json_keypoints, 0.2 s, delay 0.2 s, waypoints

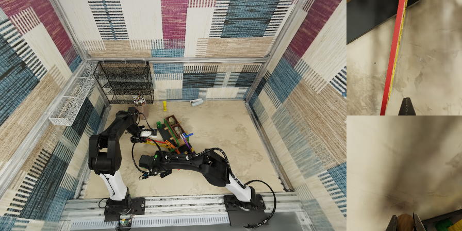R 194 102 27, 33 -11 -94, 87 41 26, 19. L 330 223 96, -5 -33 -94, -100 9 3, 0. Camera -111 61 889, 62 -2 -78, -3 -100 0
{"right": {"points": [155.1, 114.7, 139.7, 177.4, 93.7, 22.0, 211.4, 109.8, 32.1]}, "left": {"points": [336.1, 263.3, 209.2, 319.7, 224.2, 96.5, 339.6, 222.5, 95.9]}}

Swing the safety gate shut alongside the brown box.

{"right": {"points": [153.8, 115.3, 139.3, 178.1, 94.2, 22.3, 209.4, 108.9, 31.6]}, "left": {"points": [336.3, 263.7, 205.7, 323.4, 224.0, 92.7, 343.3, 222.3, 92.8]}}
